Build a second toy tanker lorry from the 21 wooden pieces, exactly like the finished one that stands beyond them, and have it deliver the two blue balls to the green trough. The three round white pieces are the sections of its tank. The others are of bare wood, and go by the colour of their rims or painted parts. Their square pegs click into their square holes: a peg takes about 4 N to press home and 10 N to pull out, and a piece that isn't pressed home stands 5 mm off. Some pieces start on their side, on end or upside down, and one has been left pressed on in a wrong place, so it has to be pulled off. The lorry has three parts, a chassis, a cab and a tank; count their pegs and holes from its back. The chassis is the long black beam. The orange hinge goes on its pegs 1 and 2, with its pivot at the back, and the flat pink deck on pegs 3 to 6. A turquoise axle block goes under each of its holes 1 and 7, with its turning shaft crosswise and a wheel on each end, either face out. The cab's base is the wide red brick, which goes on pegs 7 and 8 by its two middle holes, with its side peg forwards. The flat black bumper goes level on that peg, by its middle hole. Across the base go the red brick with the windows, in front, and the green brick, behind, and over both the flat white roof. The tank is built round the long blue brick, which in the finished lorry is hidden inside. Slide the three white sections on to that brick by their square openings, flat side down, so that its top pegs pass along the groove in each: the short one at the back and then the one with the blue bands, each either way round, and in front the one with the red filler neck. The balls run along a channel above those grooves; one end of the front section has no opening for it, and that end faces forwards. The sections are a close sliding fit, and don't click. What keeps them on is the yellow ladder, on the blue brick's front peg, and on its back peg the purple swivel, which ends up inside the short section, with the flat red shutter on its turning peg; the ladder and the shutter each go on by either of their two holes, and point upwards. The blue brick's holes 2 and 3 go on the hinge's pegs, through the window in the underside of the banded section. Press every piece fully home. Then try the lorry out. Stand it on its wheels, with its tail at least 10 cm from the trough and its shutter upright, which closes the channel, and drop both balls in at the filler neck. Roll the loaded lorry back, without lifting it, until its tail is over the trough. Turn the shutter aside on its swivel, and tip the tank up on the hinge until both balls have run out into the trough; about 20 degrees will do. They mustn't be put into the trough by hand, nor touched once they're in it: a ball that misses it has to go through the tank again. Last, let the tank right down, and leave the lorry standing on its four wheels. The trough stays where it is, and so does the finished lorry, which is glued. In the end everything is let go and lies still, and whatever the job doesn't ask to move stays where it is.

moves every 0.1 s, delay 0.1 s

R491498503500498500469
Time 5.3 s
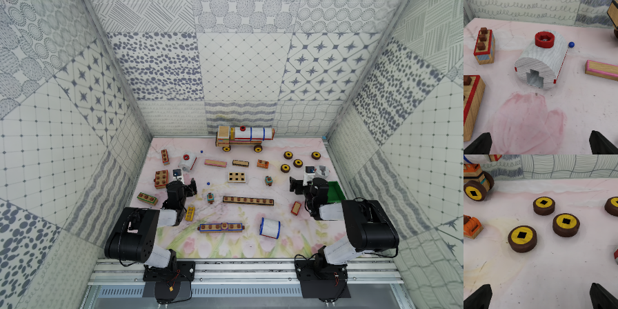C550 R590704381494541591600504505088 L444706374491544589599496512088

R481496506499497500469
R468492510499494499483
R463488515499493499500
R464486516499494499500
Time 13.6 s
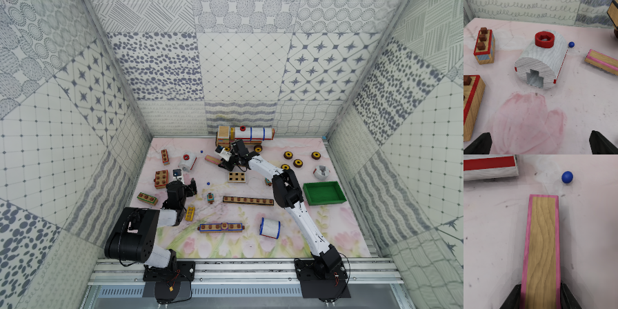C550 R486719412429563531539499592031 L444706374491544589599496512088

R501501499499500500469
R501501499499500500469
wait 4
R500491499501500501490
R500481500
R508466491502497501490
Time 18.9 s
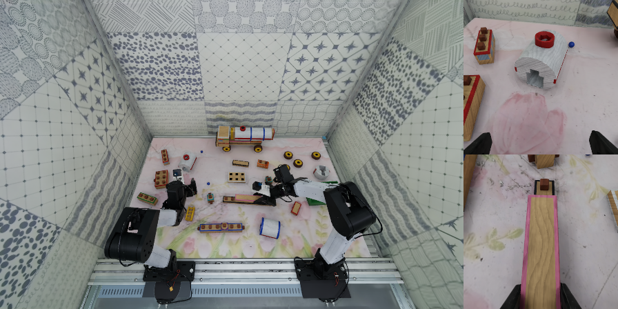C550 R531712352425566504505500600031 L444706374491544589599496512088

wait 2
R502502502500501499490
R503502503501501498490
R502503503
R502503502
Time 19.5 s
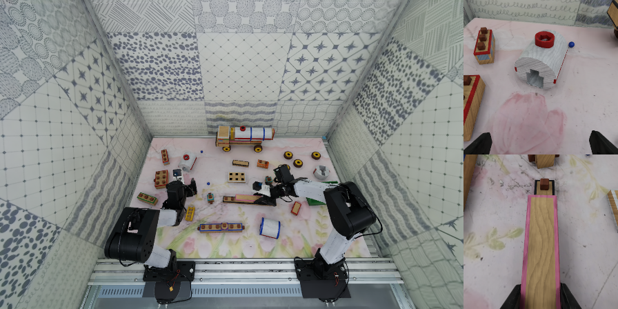C550 R531712352425566504505500600031 L444706374491544589599496512088

R502503502
R502504502
R502504502
R502505501499501498490
R502505501
R502505501
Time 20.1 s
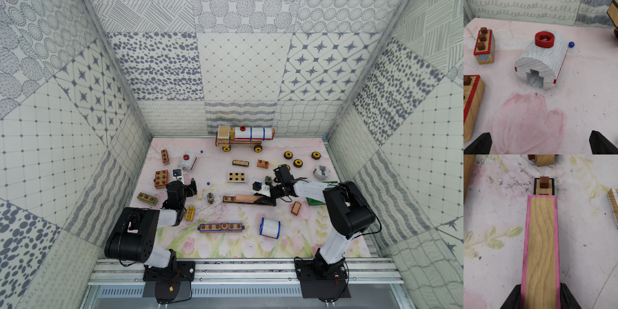C550 R531713352425566504505500600031 L444706374491544589599496512088

R501505500
R501505500499501498490
R501505500
R501505499
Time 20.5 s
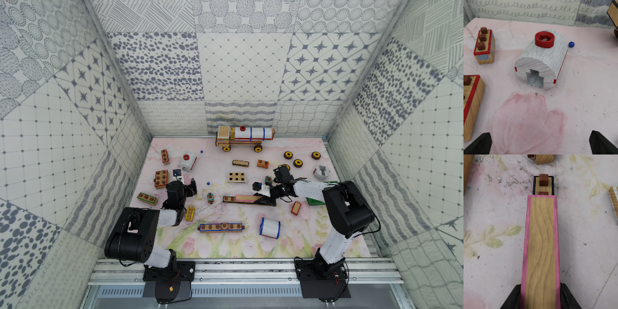C550 R532713352425566504505500600031 L444706374491544589599496512088

R501504499
R501504499
R501503499
R501503499
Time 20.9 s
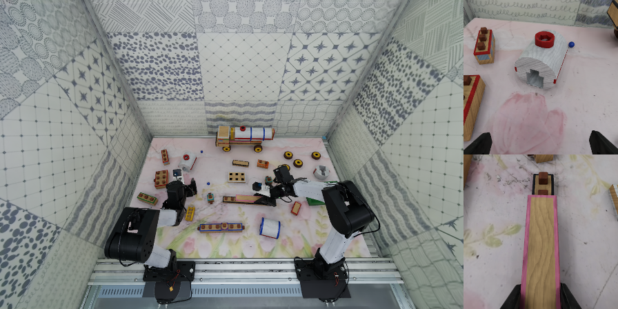C550 R532714353425566504505500600031 L444706374491544589599496512088

R501502499
R501502499
hold
hold
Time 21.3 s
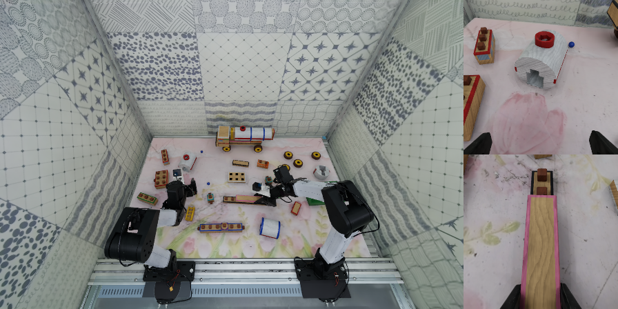C550 R532714353426567504506500600031 L444706374491544589599496512088

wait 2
R500499500500500500525
R500500501500500500525
R500500501500500500523
hold
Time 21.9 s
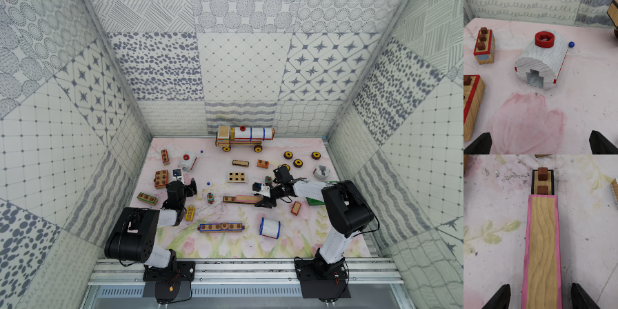C550 R532715352427568504506501600055 L444706374491544589599496512088

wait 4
R499499502
R499499502
R499498502
R500498502
R500498502
R499498502
R499498501
hold
hold
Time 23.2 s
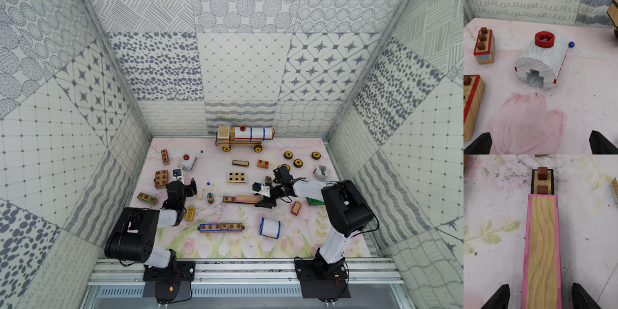C550 R532715353427568503506501600055 L444706374491544589599496512088

hold
R500491501503500501500
R500482501505500502500
R497479500505500496500
R495478499503500489500
R493484499500500481500
R493491497497501476500
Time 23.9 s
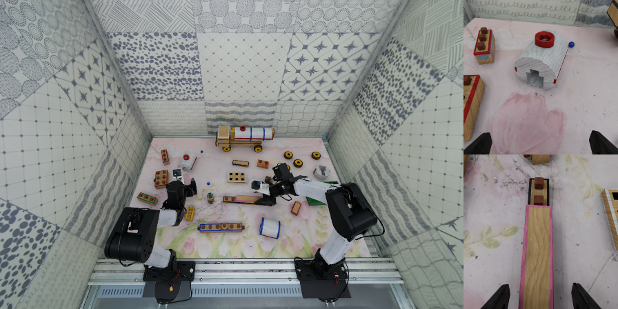C550 R530708354431572506504495600055 L444706374491544589599496512088

R498499494495503472460
R502507492493505470460
R505514491492505468475
R506516491492505468500
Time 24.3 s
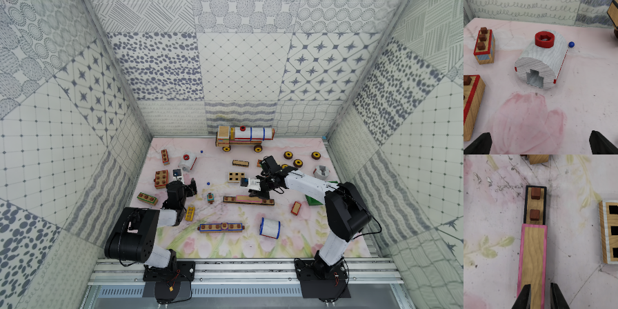C550 R525705355447584507502493600016 L444706374491544589599496512088

R510513492494505476500
R511511492494505477500
R511510492494505476500
R507508495496504479500
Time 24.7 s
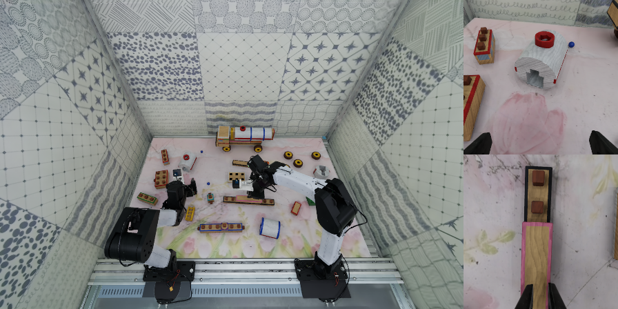C550 R523707355467594505503496600013 L444706374491544589599496512088

R506511492496503481500
R511513491496503482500
R511512494496503484500
R510509494497503488500
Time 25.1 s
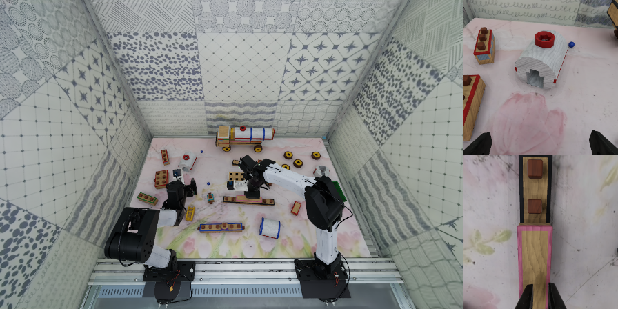C550 R522710355483599504504497600013 L444706374491544589599496512088

R509505494498502492500
R508503494498502494500
R506502495498501496500
R505502496498501497500
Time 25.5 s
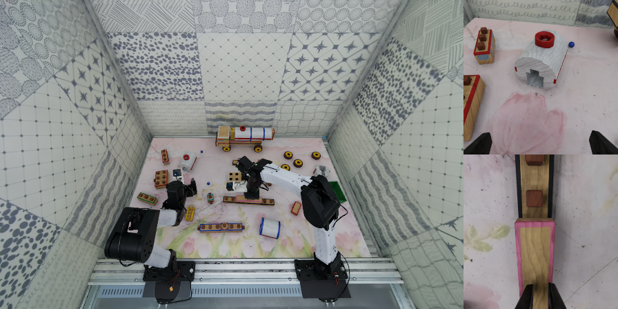C550 R523711354488599503505498600013 L444706374491544589599496512088

R503502496499500497500
R502502497
R501502498
R500501500
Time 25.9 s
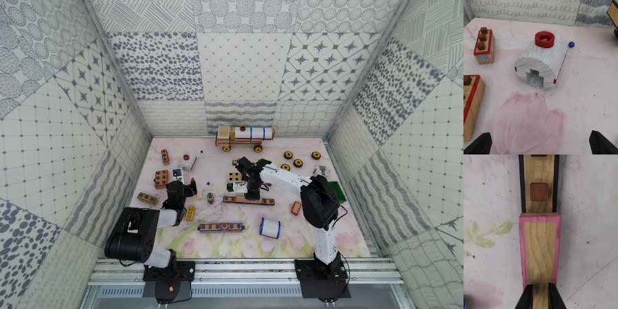C550 R524711353491600502506498600013 L444706374491544589599496512088

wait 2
R500503501
R501505502500501501500
R502518502499501500500
R503530502498501498500
R504541499497501496500
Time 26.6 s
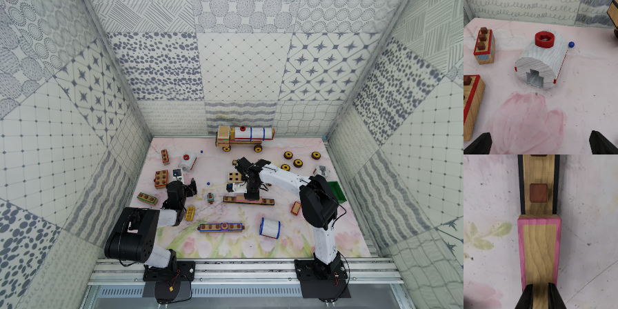C550 R524712354491600502506498600013 L444706374491544589599496512088

R506549497495500495500
R506550497495500494500
R506548497495500495500
R500500500500500500500
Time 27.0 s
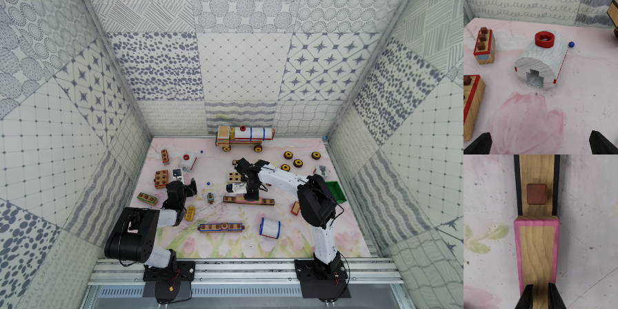C550 R524714354492600502506499600013 L444706374491544589599496512088

R500500500
hold
R499501501
R499501502
R499501502
R499501502
R499502501
R499501501
R499492502502500502500
R499483502504500504500
R505469511504501507537
R510456521505503510537
R515454531505504512520
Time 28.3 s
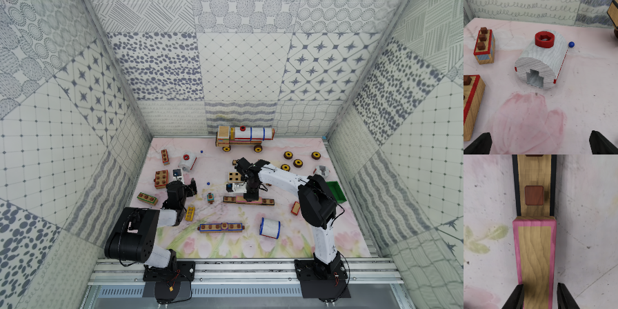C550 R524712355490599503507498600039 L444706374491544589599496512088

R519457537504503513500
R520466535502502512500
R512476520500499509500
R511482519499498508500
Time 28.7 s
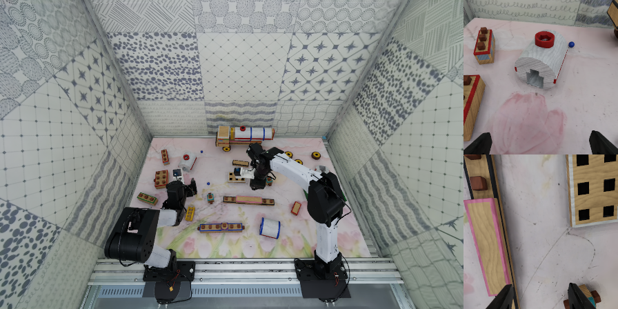C550 R531700370480597510516493598049 L444706374491544589599496512088

R512489522498498508500
R515491529498499510500
R514495523498499508500
R514496523499499508500
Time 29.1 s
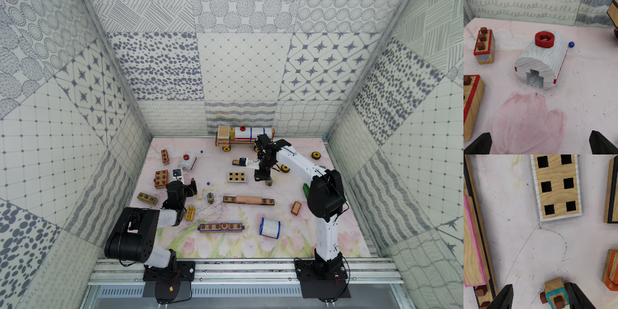C550 R535698378475596511519493598049 L444706374491544589599496512088

R512496524499498509500
R513495531500499511500
R511496523499499509500
R513498524499500509500
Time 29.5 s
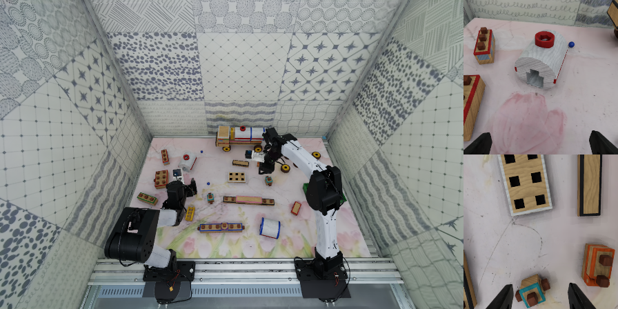C550 R540698388469594513522494597049 L444706374491544589599496512088

R510500525499499510500
R511501532500499511500
R509502522499499509500
R509505519499499509500
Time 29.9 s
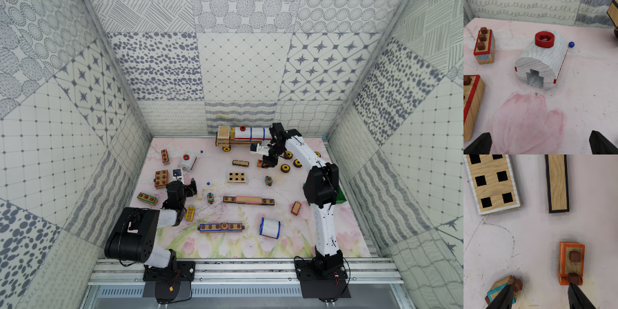C550 R546699401463592515526494596049 L444706374491544589599496512088

R504506514499499509500
R502506517500499509500
R502506515500499509500
R503504514500499508500
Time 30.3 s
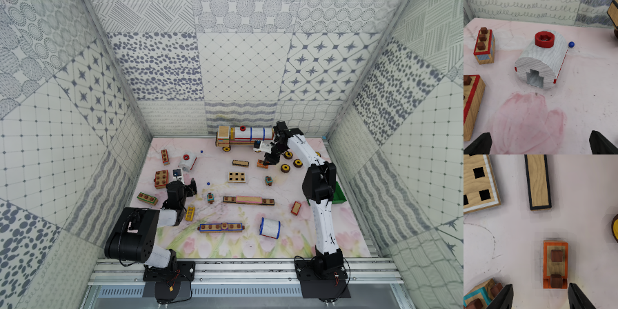C550 R547702405459590514527497596049 L444706374491544589599496512088

R501500509500499507500
R499500505501498506500
R497501501500498506500
R497504501500498506500
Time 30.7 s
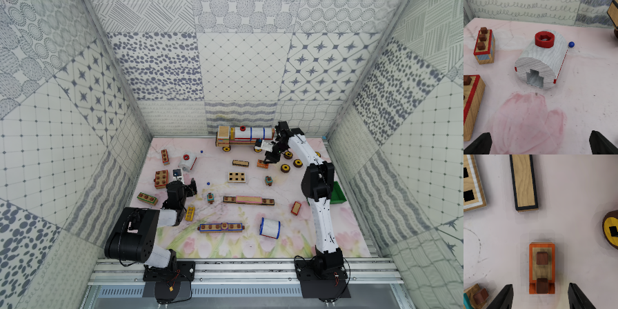C550 R548704409456589515528498596049 L444706374491544589599496512088

R498507502500499505500
R499511502499499505500
R499511502499500505500
R499509501499500505500
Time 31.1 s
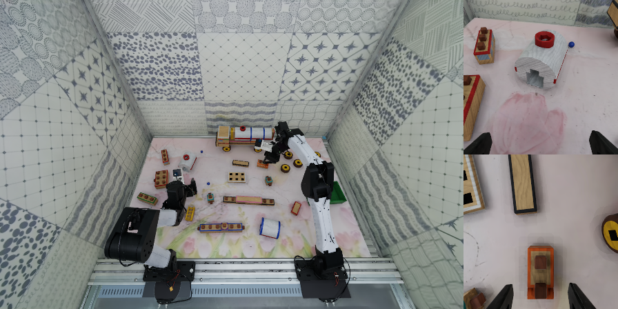C550 R548706410455588516528497596049 L444706374491544589599496512088

R500506500499499504500
R499502500499499504500
R499501500499499504500
R500500500500499504500
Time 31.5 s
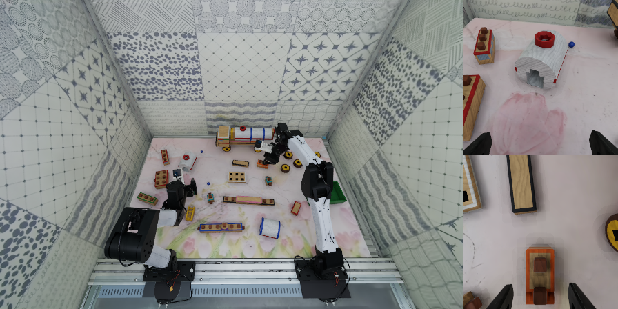C550 R548707409455588515528498596049 L444706374491544589599496512088

R500498500500499504500
R500498500500500503500
hold
hold
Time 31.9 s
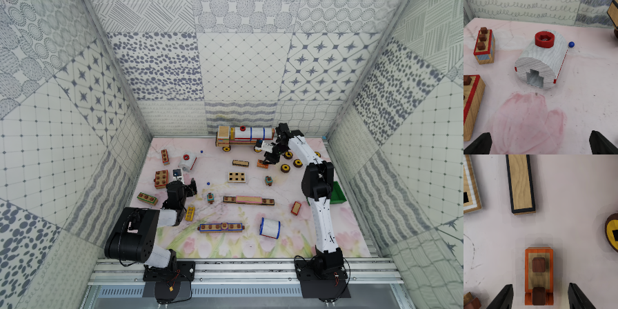C550 R548707410453587515529499596049 L444706374491544589599496512088

R499499499
R499499499
hold
hold
R500498500
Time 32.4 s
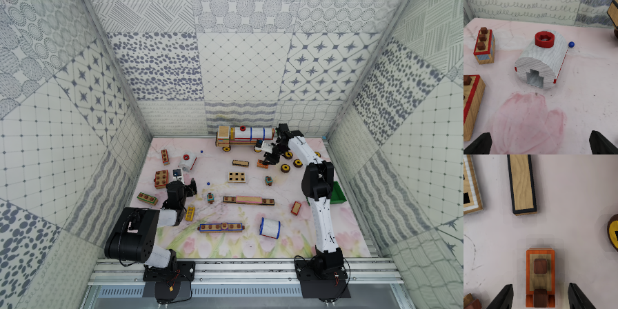C550 R548708409452586514528500596049 L444706374491544589599496512088

R500497500
R500497500
R496505500501499500500
R493513500502498500500
R492518501
R493515503
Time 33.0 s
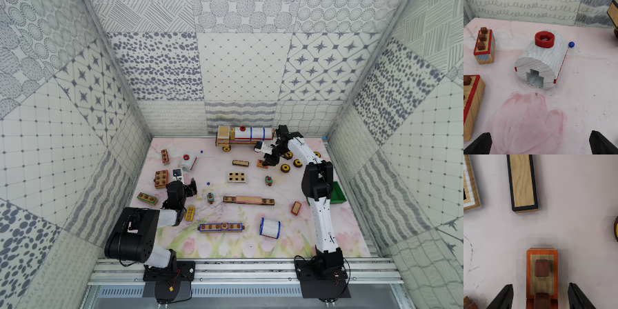C550 R548711409452587513528501596049 L444706374491544589599496512088

R492510506504499501500
R492509505503499500500
R493508504
R493509503
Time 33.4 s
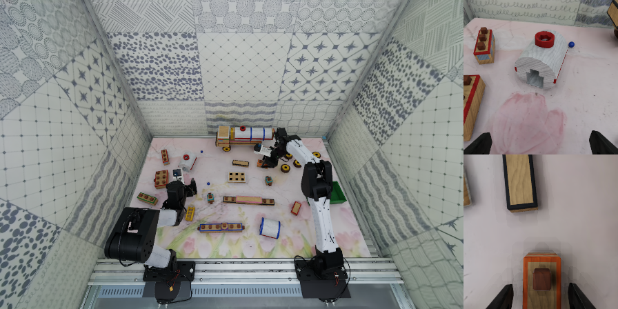C550 R547715410451586515528499596049 L444706374491544589599496512088

R494512502
R495515501
R495517500
R496517499
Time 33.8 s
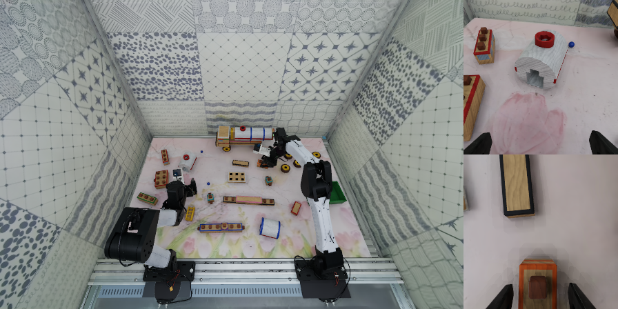C550 R545715411451585517527497596049 L444706374491544589599496512088

R496517498
R497516498
R498515498497501499500
R498515498497501499500
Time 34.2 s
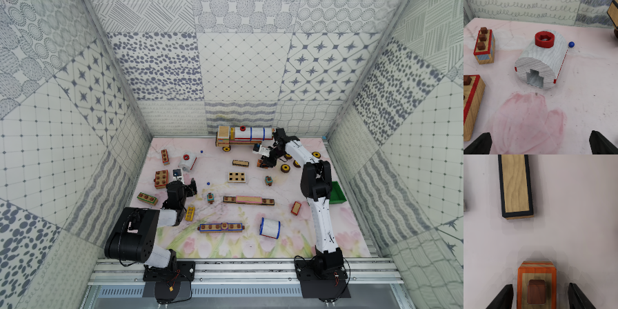C550 R545716411451585517527496596049 L444706374491544589599496512088

R498514498497501499500
R498513497497501499500
R499508498
R500502500
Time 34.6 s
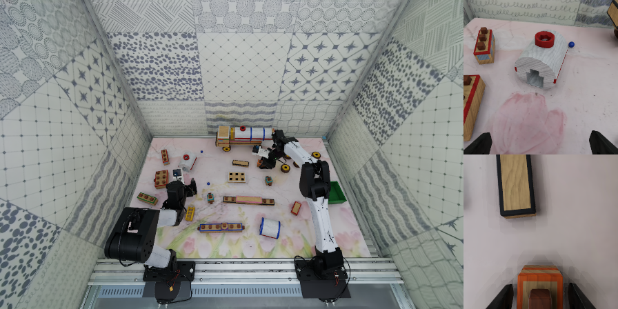C550 R544719410451586515527499596049 L444706374491544589599496512088

R501499501
R502499501
R502499502
R502499501
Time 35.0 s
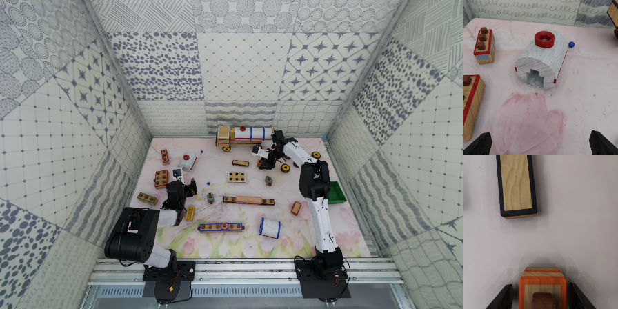C550 R544720410451586515527499596049 L444706374491544589599496512088

hold
hold
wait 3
R500499500500500500460
R500498500500500500460
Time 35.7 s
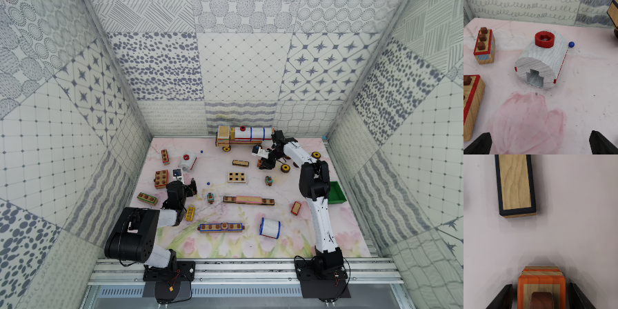C550 R544720410452586515527499596040 L444706374491544589599496512088

R500498500500500500470
R500499500500500500470
R500498500500500500470
hold
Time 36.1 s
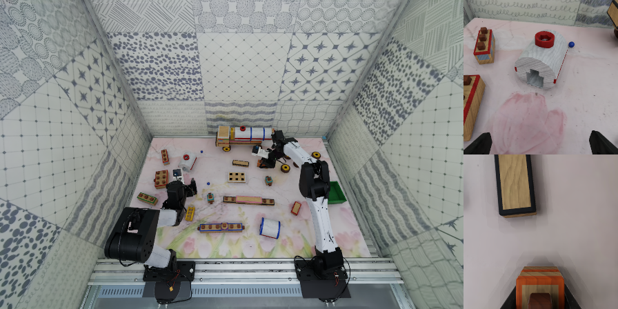C550 R545720410452586515528499596031 L444706374491544589599496512088

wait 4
R499498501
R499498501
hold
hold
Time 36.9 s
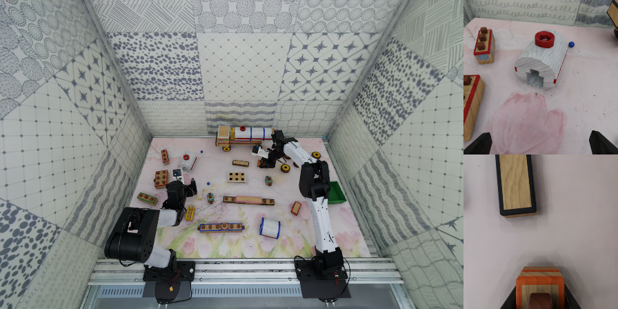C550 R545719410452586515528499596031 L444706374491544589599496512088

hold
R500490501502500501490
R500480501504500501490
R498462493504498501490
R495444486503496501490
R494434466503494501490
R492433450503492501490
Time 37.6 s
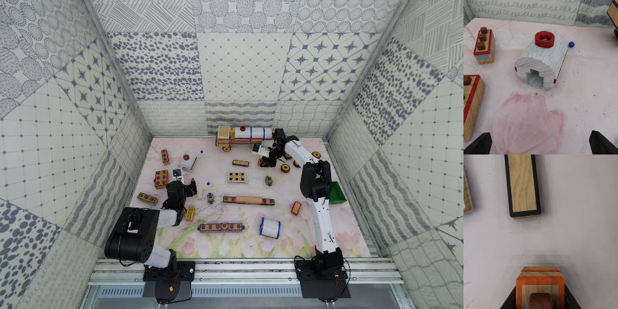C550 R545713408452586515527499596031 L444706374491544589599496512088

R493448442502492500490
R494464446501492500490
R496480451501493500490
R498491464500494500490
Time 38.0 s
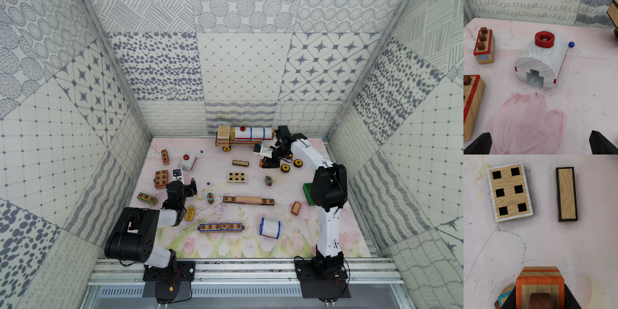C550 R543697392451586513522498598031 L444706374491544589599496512088

R499493464501495500490
R498491464503494501490
R499491455503494501490
R498489467504494501490
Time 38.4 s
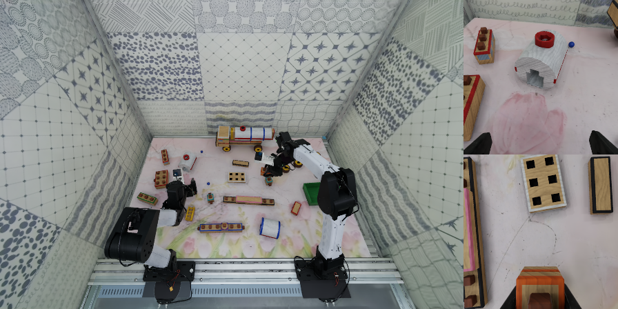C550 R544697379452587507518502598031 L444706374491544589599496512088

R498493468505494502490
R499500466504494502490
R501506456503494501490
R499502467503494501490
